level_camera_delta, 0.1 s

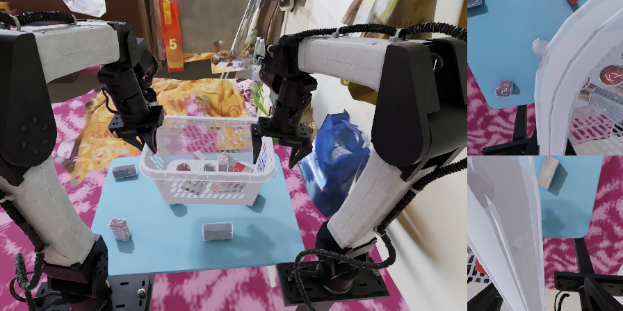R 108 431 449, -13 98 -15, 99 13 -1, 79. L -170 424 470, 17 99 -1, 99 -17 2, 15. Camera 670, 3 68 73, 100 -4 0

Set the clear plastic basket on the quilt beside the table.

R489499522514501506499 L500500501500500500485
